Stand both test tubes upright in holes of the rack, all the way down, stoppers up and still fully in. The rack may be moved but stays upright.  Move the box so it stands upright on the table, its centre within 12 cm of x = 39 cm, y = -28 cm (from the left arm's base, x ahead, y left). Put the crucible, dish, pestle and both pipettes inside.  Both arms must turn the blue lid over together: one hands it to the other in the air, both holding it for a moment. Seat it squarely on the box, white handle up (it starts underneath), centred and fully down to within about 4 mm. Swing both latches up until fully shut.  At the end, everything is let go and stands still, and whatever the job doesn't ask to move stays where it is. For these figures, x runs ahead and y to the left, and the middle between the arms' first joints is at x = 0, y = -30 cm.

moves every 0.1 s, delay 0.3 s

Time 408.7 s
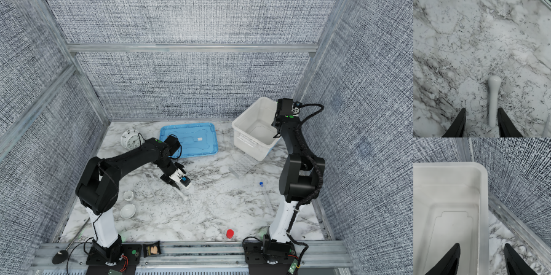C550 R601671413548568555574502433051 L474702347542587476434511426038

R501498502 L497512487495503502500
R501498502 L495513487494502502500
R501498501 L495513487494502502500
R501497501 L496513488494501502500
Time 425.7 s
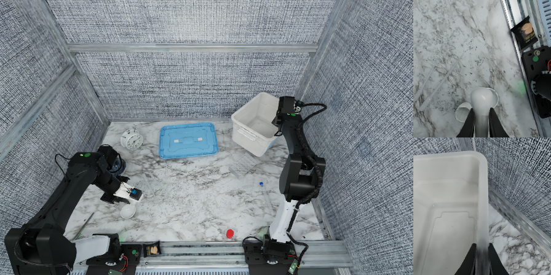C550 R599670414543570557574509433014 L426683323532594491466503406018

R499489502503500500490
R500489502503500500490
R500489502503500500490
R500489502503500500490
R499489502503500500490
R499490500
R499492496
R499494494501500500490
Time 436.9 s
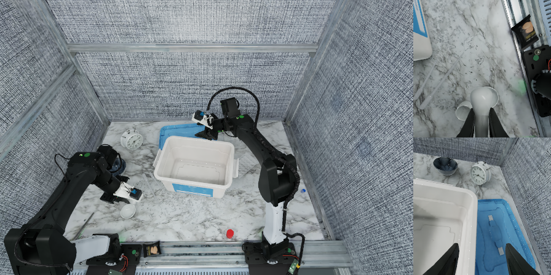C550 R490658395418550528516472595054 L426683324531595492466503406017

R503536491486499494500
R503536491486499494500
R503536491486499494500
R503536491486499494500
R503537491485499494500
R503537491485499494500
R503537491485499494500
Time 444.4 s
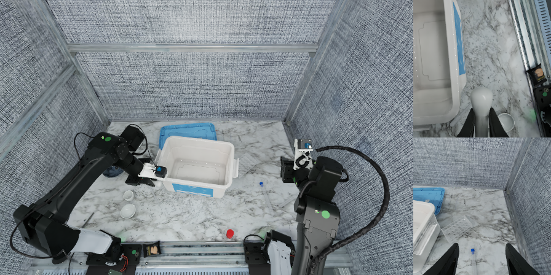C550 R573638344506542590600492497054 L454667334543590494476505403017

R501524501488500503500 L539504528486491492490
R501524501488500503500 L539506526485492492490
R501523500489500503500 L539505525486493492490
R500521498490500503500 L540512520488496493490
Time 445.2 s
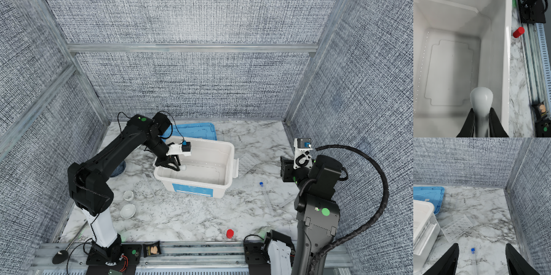C550 R573639344506544590600493497054 L475671352553582479491481402017

R500520498490500503500 L536530501501507498490
R499519497491499502500 L535533499504509499490
R499515497493499502500 L533537498505510500490
R498511496495499501500 L530541497507510502490
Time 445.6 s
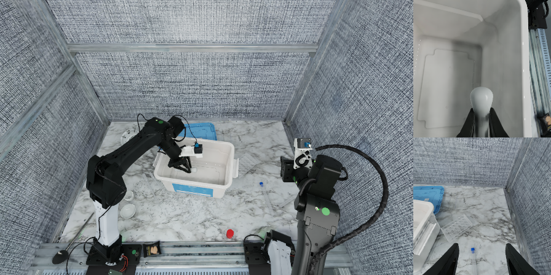C550 R574640345506545589600493497054 L486679353552581473487477404017

R499510496495499501500 L525547497507509503490
R498510496495499501500 L521550499507509503490
R498510496495499501500 L517546502506507502490
R498509497496499501500 L511544504505505501490
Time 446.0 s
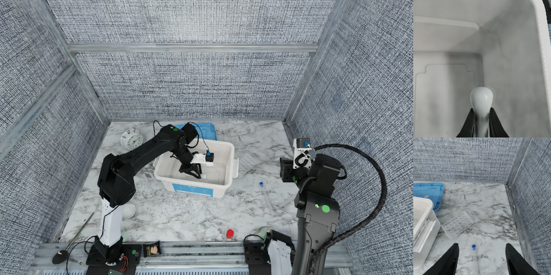C550 R574642345506548588600494497054 L496688351549582471477480405017

R499509497496499501500 L506540504504503500490
R499509497496499501500 L503537504503502500490
R499509497496499501500 L504530504503502500490
R498509497496499501500 L504527504503502499490
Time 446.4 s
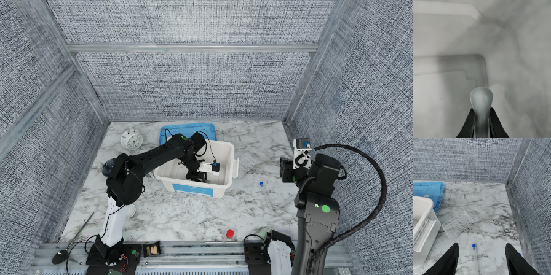C550 R574642345506548587600494497054 L500700349545584471472483406017

R498509497496499501500 L503524503
R498508497496499501500 L502523501
R498508498496499501500 L502522501
R498507498497499500500 L501521500
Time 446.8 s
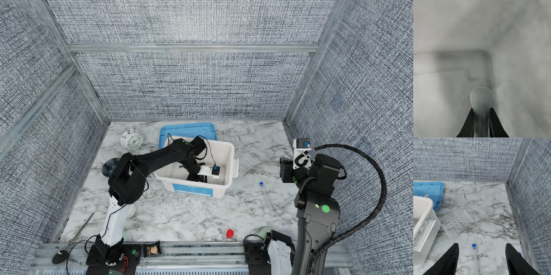C550 R574642345505549587600494497054 L500707350545585472471484406017

R499507498497499500500 L501518500
R499506498497499500500 L500518499
R499506498497499500500 L500519499
R499507498497499501500 L500519499
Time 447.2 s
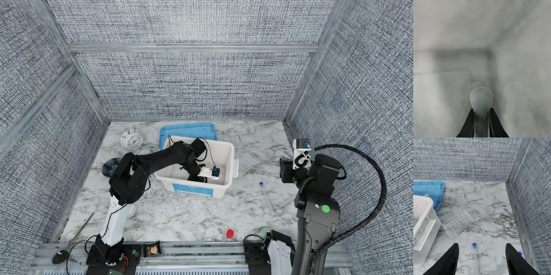C550 R574643344505549587600494497054 L501710350546585473471485405017

R499506498497500501500 L500517499
R499506498497499501500 L500514499
R499507498497499501500 L500512499500501501514
R499507498497499501500 L500512498500501501514
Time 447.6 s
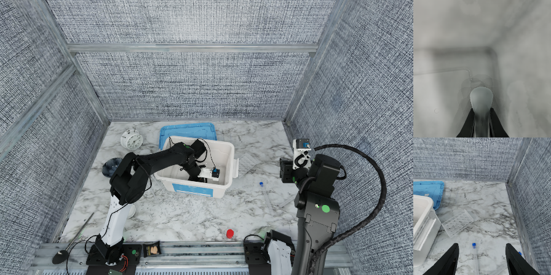C550 R574643344505549587600494497054 L501712351546585473471486405017

R498506498497499501500 L499512498500501502512
R498506498497499501500 L499511498
R498506498497499501500 L499512498
R499506498497499501500 L499512498
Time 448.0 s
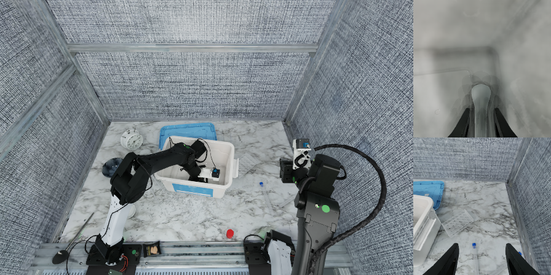C550 R574643344505549587600494497054 L501712351546585473471486405030

R499506498497499501500 L499512498
R498506499 L499512498
R499505499 L499512498
R499504499 L499510498
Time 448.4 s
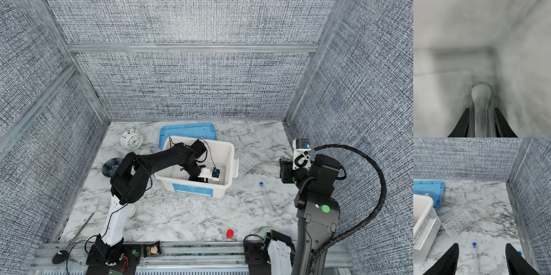C550 R573643344505550587600494497054 L501712351546585473471486405030

R499504499 L499507498
R499504499 L499504499
R499504499 L499502500
R499504500 L499502500
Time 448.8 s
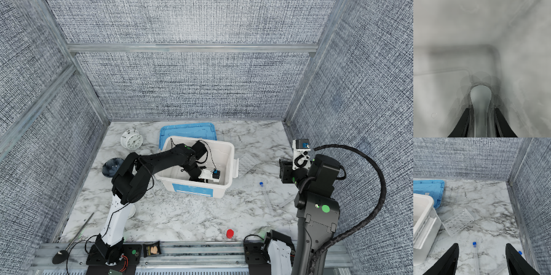C550 R573643344505550587600494498054 L501715350545585473471485406030

R499504500 L499502500
R499503500 L499502499
R499503499 L499502500
R499503499 L499502499
R499503499
R499502499 L499502499
R500502499
R500502499
R500502500
R499502500
R499502500
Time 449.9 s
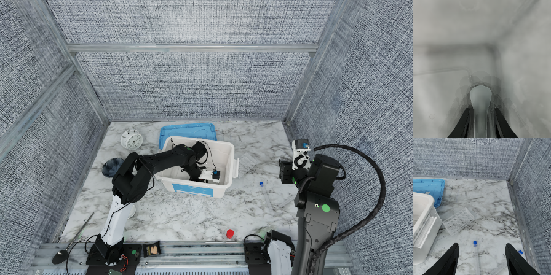C550 R573644344504551586600495498054 L501715350545585473470485406030

R499502500
R500502500
R500502500 L500483500
R500502500 L500466500
R499502500 L499445502
L499426505
L490418510504495500500
L480415513505491502500
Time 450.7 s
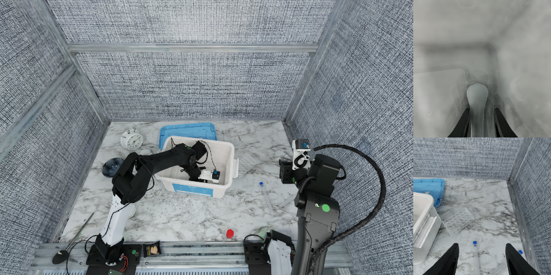C550 R573644344504551586600495498054 L501713350543586471470484406030

L466420519506484505540
L457427528507479507540
L447437528507475507537
L443443524507473507516
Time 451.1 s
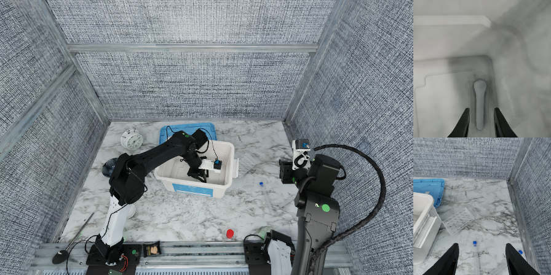C550 R573644344504551586600495498054 L501694354544587476472488405038

L443452511505475504508
L447458502504476502500
L452466496503479500500
L455474491502480498500
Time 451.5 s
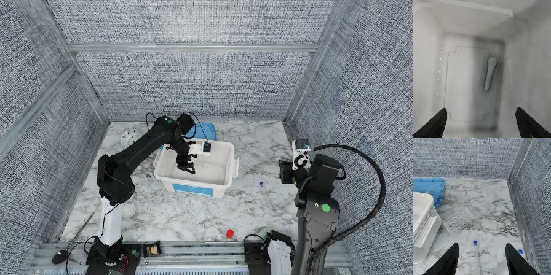C550 R573644344504551586600495498054 L487679363541591491495493400083

L456479488501481496500
L456481487501481495500
L471480493503486495500
L473480493504486494500
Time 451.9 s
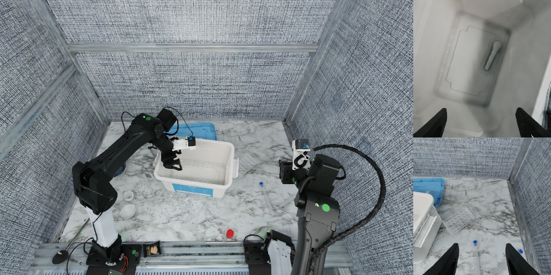C550 R573644344504551586600495498054 L472672361540591499514493401083

L471483490503486493500
L462484485502483492500
L472481490503487492500
L475483488503487493500
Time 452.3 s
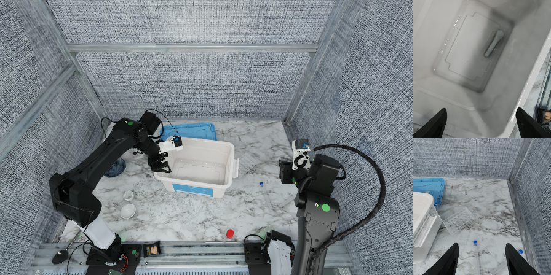C550 R573644344504551586600495498054 L462670357541591504527492404083

L474489486502487494500
L466494480500484494500
L475490487502487495500
L477493485502488496500
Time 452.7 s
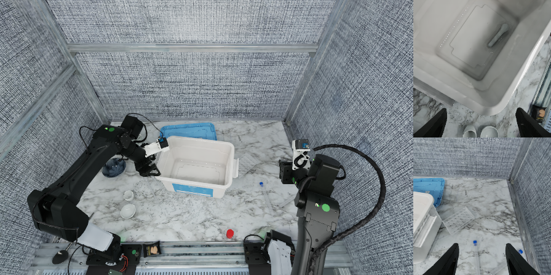C550 R573644344504551586600495498054 L450669352543590510541490409083

L477501482501487498500
L469508477499484500500
L477502485501487500500
L478505487502488503500
